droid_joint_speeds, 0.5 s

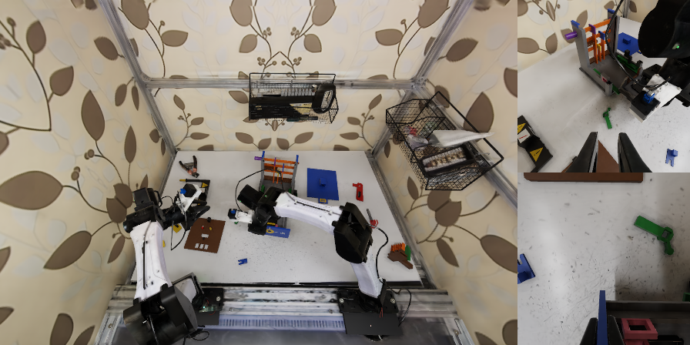R joints 58 122 102 -57 -5 -23, 238 98 88, 5 25 -97, 99 -16 1, 6. L joints 27 61 53 -60 62 65, 247 265 242, 57 -70 -43, -78 -63 0, 20. Camera -127 70 889, 63 1 -78, 1 -100 -1

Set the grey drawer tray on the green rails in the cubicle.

[-0.06, 0.05, 0.07, -0.02, -0.01, -0.05, 1.00, 0.00, 0.00, 0.00, 0.00, 0.00, 0.00, 0.78]
